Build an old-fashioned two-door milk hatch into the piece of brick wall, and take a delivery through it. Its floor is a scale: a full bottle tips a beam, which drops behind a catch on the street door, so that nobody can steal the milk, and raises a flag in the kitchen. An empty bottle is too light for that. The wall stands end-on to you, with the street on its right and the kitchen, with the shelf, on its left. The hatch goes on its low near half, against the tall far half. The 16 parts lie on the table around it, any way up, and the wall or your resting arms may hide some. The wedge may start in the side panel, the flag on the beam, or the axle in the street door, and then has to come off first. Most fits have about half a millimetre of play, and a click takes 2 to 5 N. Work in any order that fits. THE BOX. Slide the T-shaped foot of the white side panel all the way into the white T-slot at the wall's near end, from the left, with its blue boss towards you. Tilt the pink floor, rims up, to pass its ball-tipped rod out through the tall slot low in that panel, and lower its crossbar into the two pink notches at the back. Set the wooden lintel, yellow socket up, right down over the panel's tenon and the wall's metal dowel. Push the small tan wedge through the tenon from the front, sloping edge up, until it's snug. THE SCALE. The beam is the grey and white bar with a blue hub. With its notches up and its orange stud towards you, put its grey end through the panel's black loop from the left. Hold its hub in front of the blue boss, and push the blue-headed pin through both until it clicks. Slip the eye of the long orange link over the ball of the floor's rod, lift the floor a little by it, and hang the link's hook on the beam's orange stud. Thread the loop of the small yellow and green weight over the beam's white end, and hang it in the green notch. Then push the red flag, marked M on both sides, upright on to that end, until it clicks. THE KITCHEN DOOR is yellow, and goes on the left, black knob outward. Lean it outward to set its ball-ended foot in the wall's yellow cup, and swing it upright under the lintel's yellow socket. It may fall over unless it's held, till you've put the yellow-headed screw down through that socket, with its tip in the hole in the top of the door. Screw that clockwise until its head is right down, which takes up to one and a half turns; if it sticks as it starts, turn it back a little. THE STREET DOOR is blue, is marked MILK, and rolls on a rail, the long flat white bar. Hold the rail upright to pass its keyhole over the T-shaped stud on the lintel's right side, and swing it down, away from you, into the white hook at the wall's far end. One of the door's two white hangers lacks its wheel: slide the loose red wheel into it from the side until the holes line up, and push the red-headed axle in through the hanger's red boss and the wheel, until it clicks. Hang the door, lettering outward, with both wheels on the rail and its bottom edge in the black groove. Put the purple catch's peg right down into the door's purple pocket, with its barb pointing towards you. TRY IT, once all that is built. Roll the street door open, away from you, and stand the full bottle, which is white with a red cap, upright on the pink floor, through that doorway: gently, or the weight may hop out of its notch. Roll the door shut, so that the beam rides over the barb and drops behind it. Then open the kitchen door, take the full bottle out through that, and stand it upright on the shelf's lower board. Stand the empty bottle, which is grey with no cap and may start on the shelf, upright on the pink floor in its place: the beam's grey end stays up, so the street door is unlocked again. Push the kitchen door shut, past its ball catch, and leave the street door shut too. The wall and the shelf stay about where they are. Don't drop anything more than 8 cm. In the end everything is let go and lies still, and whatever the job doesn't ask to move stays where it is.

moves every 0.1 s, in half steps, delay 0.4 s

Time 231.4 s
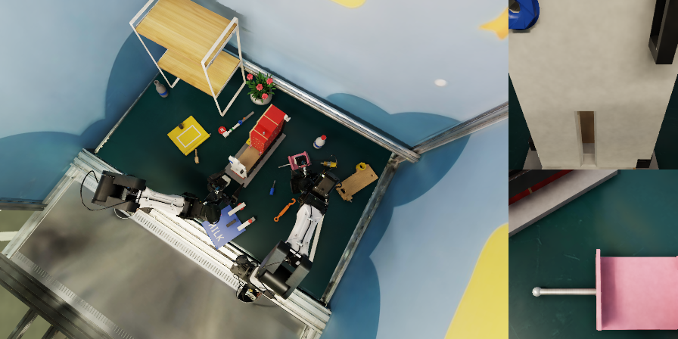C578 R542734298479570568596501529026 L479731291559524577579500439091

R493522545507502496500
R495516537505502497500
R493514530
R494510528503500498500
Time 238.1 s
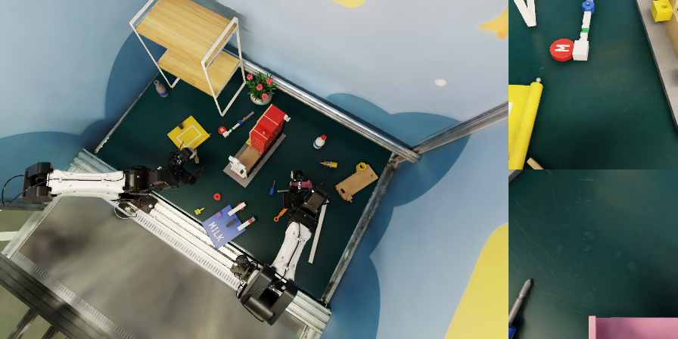C578 R537735281490579560599506508003 L443725308556556561572503431091

R510454423496520498498 L447482510482524513500
R512452421498520497498 L454474510488524510500
R511452420498518497498 L455470512489526509500
R510454423498518497498 L460472509491526508500
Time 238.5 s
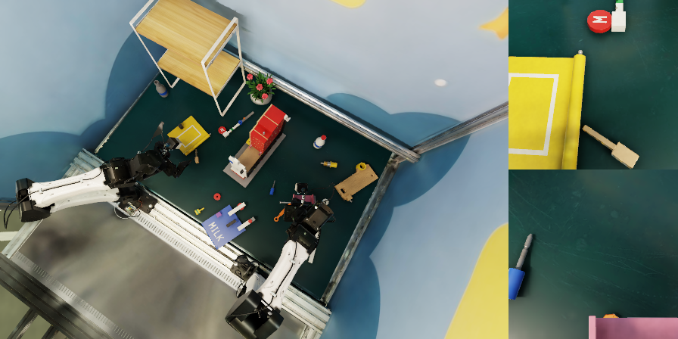C578 R539728266498581559600506496003 L427723315552567553570502429091

R512454429498516494498 L456470513489524509500
R516452435502516492498 L453470516489524509500
R520452449504514491498 L459474514489522509500
R524450463504510488498 L460478519488520508500
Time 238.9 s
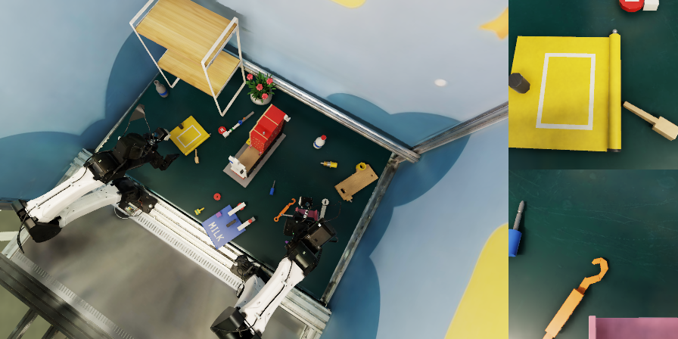C578 R539722253504582556599506484003 L416720320549573548569501428091

R523452476506506487498 L464480518490518506500
R526448486508506486498 L465476523492512505500
R527448490509506485498 L472476520495512503500
R525452498509502485498 L489480509497512499500
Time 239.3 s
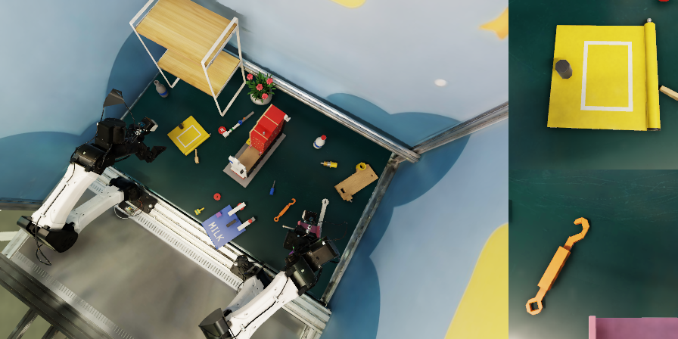C578 R540719241510584553596506474003 L405716325546577545568501427091

R524458504509500485498 L492482510497510499500
R521460508510500486498 L495486510496508498500
R523460509510500486498 L492484514496504498500
R523460509510500486498 L495484515
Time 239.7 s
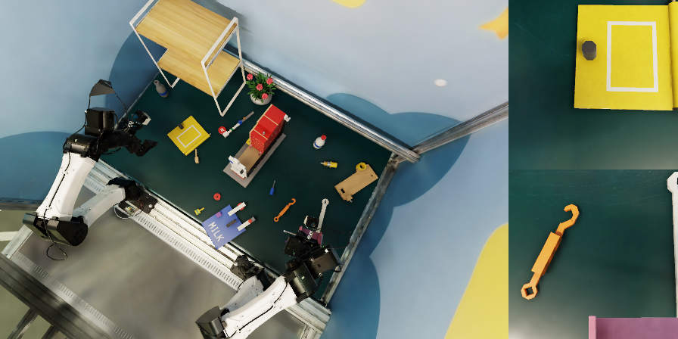C578 R541717237512585552595505470003 L397714330542581540568500427091

R522460512510500486498 L497484514499504498500
R519466512510500486498 L497484514
R513476509508498490498 L498484515498502497500
R509488506506498494498 L496484517
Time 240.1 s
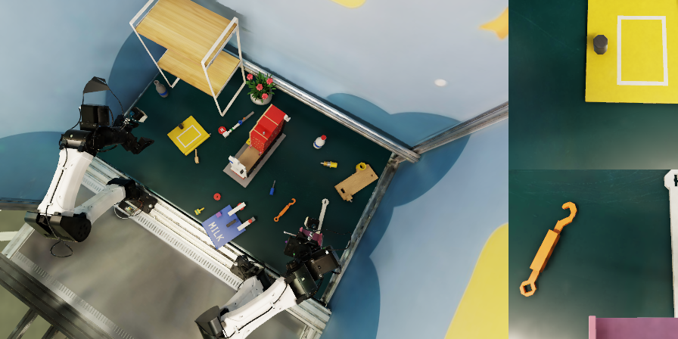C578 R541716237513585552595504469003 L394714331541582539568500427091

R506494506 L500486512
R503498505 L505488508500504496500
L510488505500506496500
L512488504500506496500
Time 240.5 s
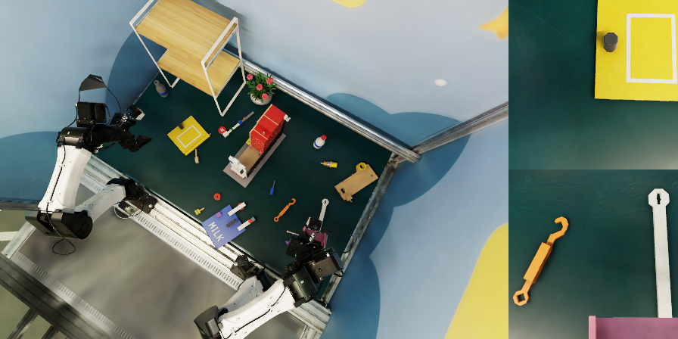C578 R543712237517582554595500469003 L392713333540583539569500428091

L512488504500506496500
L510488505500506496500
L510490505
L508494502
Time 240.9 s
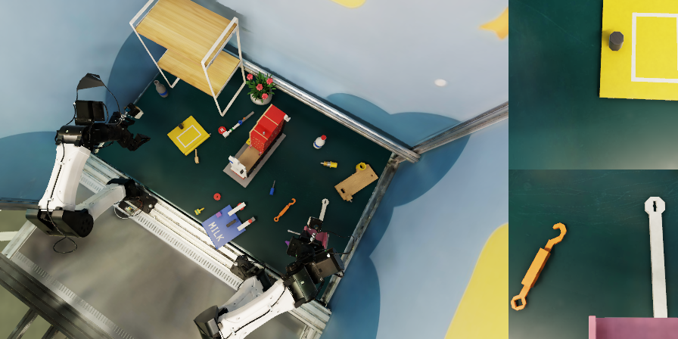C578 R544711238518581556595500470003 L391713334540583539570500428091

L504498500
hold
hold
hold
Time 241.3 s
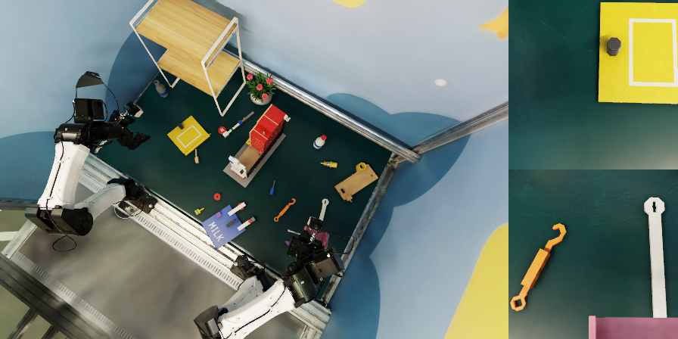C578 R544711238518581556595499470003 L392711334541583538569500427091

hold
R474502514504490495498
R447504529510480489498
R439504531510478486498
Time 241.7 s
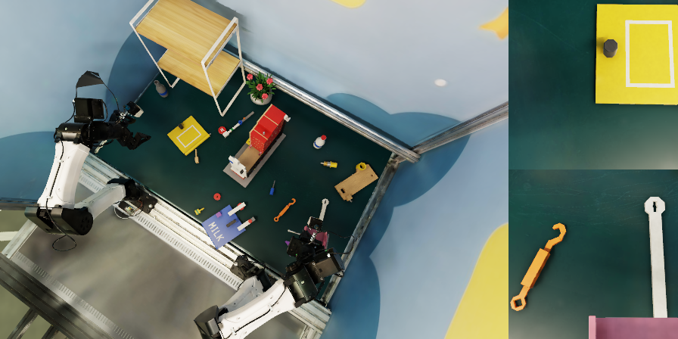C578 R544711238518581556595500470003 L392711334542583537568499427091

R429510531512478485498
R433512533512480485498
R443516526510484489498
R446512527510486486498
R446510530512488485498
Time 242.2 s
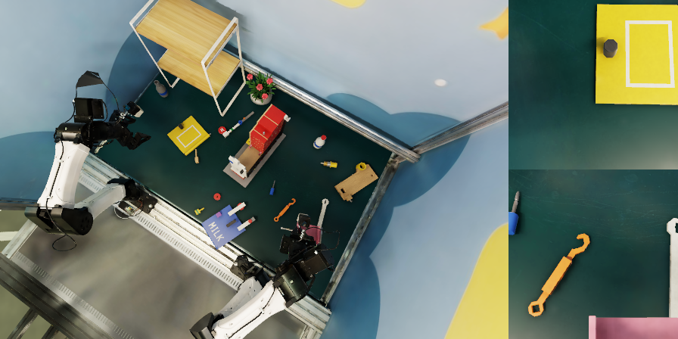C578 R536711242516577561598495482003 L392711334542583537568499426091

R450512529510488486498
R452510528512490485498
R453504534515490483498
R451508536514488484498
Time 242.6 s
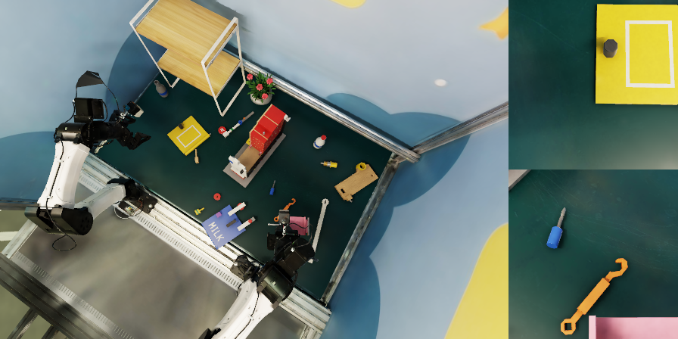C578 R524712247511572568599488497003 L392711334542583537568499426091

R451504536515488483498
R453500537518490484498
R451498538519488485498
R449498539519488485498
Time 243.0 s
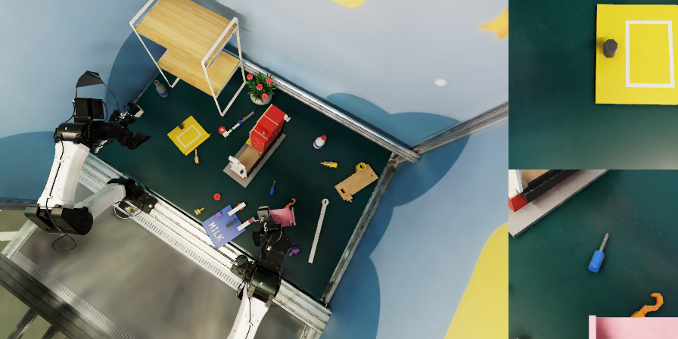C578 R513713252505568573598482510003 L392711334542583537568499426091

R449496542521486484498
R447498540520486487498
R446500542520486487498
R441496542522484486498
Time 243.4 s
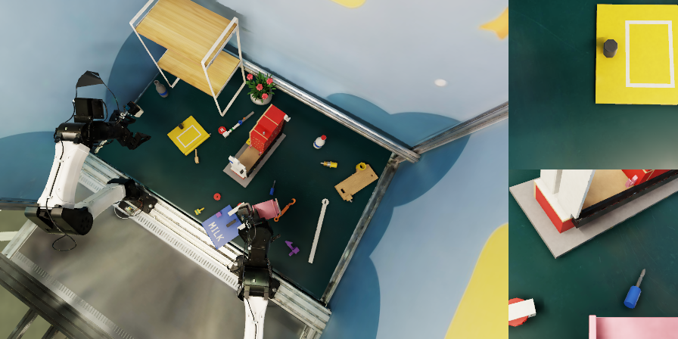C578 R499714257495563578592473527003 L392711334542583537568499426091

R442494539522482486498
R440494540522480486498
R437494542524478485498
R439494541522478486498
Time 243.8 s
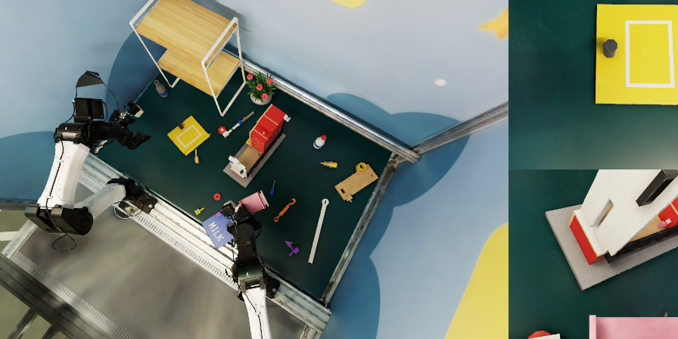C578 R488715261487559580585466539003 L392711334542583537568499426091

R437494542524476485498
R435494546524474485498
R440490543525476487498
R439486553525472487498
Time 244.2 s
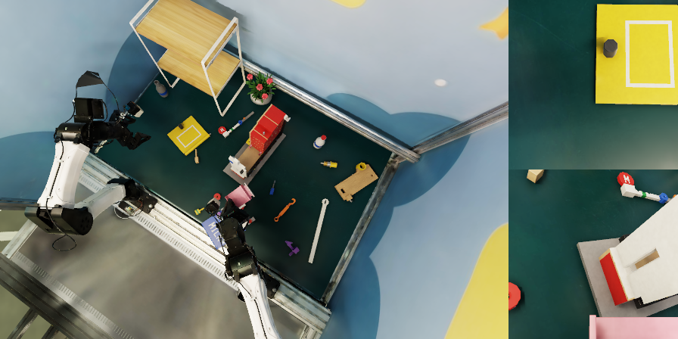C578 R476717266478556579576459551003 L392711334542583537568499426091

R436478564527468487498
R441472564527470490498
R442474570527470490498
R447476574524470489498
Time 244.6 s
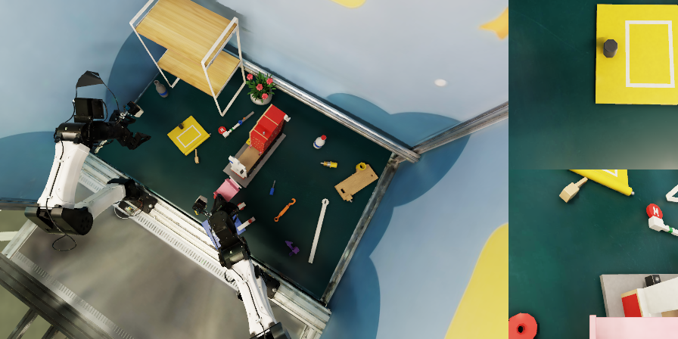C578 R466722271471556577563451560003 L392711334542583537568499426091

R449482577521472489498
R459482566518476491498
R470482557517482494498
R478482547516486495498
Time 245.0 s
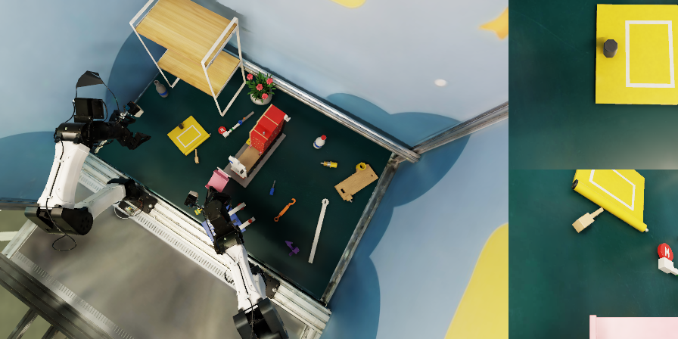C578 R459724278463555575551444566003 L392711334542583537568499426091

R483486544512490497498
R489488538511494498498
R490488533509496499498
R492488529509496499498
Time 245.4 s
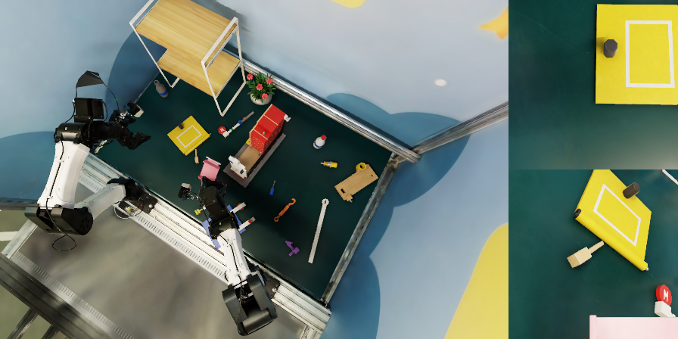C578 R451725289456554572537438569003 L392711334542583537568499426091

R494490528509498499498
R495490529509498499498
R495492529509498499498
R497490525507498500498
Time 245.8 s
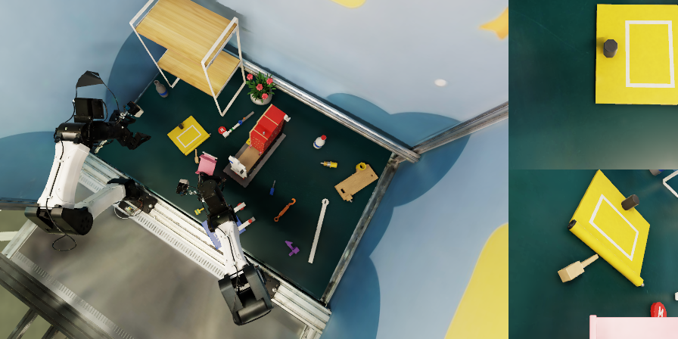C578 R449725293454553571533436570003 L392711334542583537568499426091

R500488519507500500498
R501486513506502501498
R500488512506502501498
R500488512506502501498
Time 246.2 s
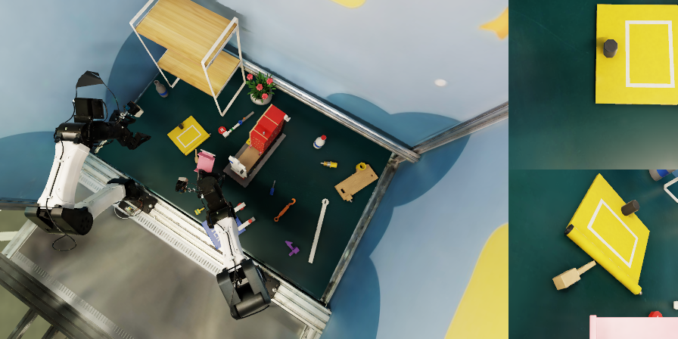C578 R448726296452553570530435570003 L392711334542583537568499426091

R502490511506502501498
R501492509
R503494508
R502496506
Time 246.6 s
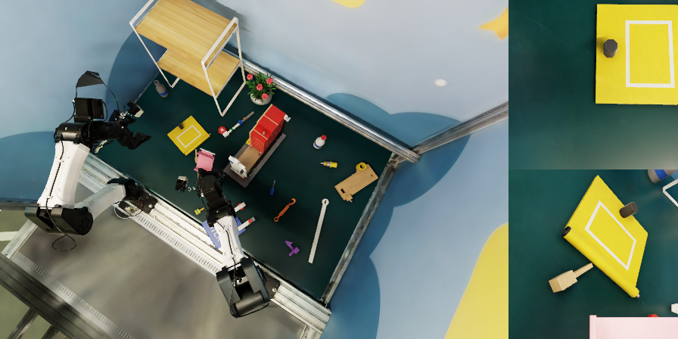C578 R448725296452553570529434570003 L392711334542583537568499426091

R502498503
hold
hold
hold
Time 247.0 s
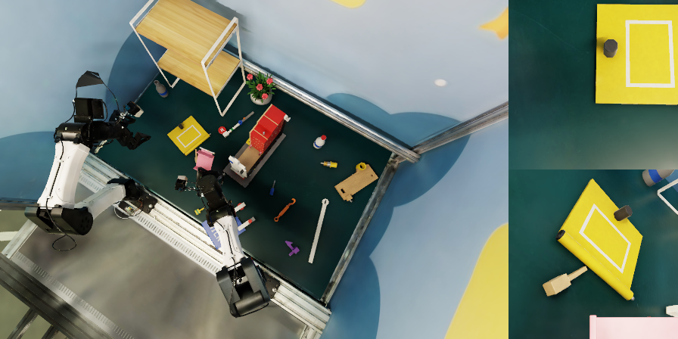C578 R448724297452551571530434569003 L392711334542583537568499427091

hold
L515496498510512494495
L530490495520524490495
L545488488527536483491
L552490481532544480494
L558490475533550477491
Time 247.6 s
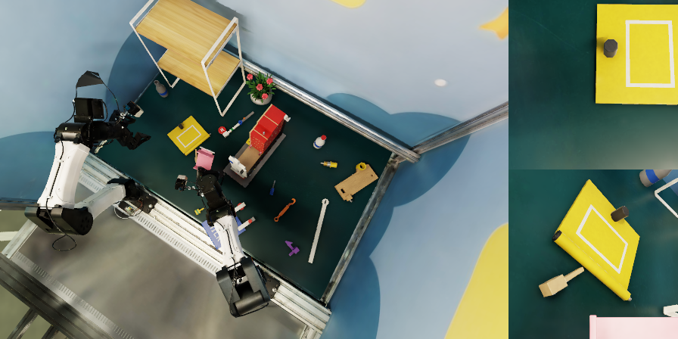C578 R448724298452551571530433568003 L392711334542583537568499427091

L561490473534552476493
L562488475534554476490
L561488473536554475493
L563486472536554475491
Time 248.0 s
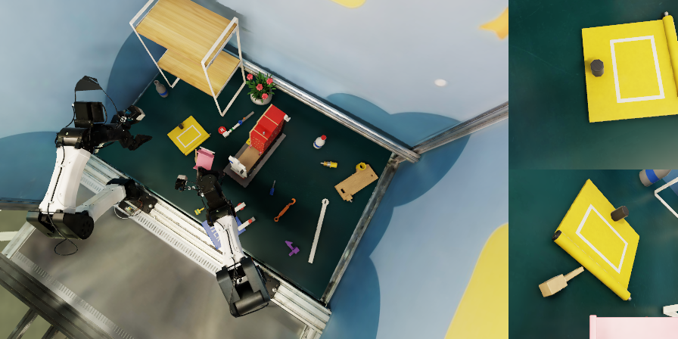C578 R448724298452551571530433568003 L397710333552576540557504418081

L561486469536554475494
L560486467539554475491
L558486468539554475493
L557486466538554474491
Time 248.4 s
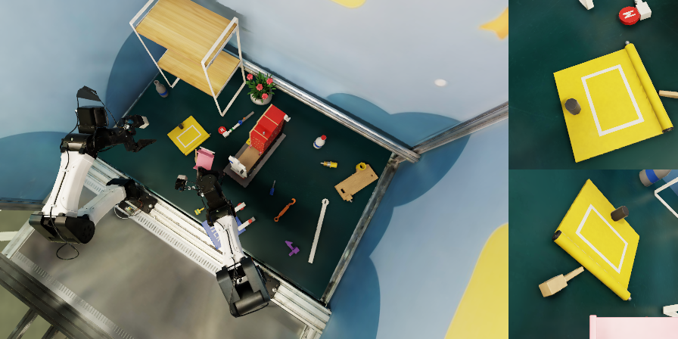C578 R448724298452551571530433568003 L404709330567564537538512408069

L557484466538554474494
L554488466536552475491
L551492465533552474493
L549494464532550475490
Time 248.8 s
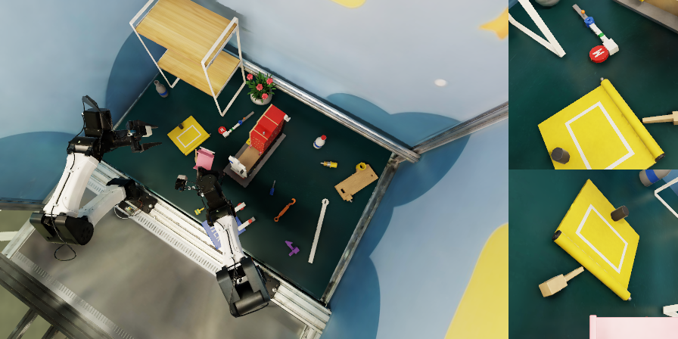C578 R448724298452551571530433568003 L412708327581552529518525405058

L547494466532550475494
L547494463532550475491
L545494462532548475494
L532496468523536481500
